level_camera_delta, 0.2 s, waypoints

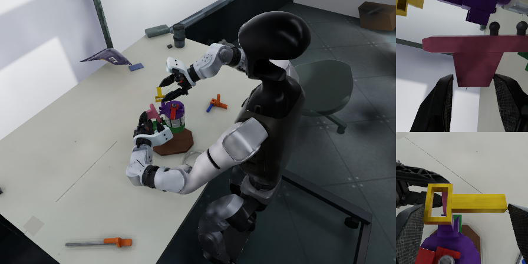R -113 582 649, -86 49 -17, -19 0 98, 64. L -167 655 605, -3 0 100, 24 97 1, 32. Camera 825, 0 77 64, 100 0 0

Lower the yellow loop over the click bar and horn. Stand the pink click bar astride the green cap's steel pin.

R500501501500501500487 L501495504501501502488
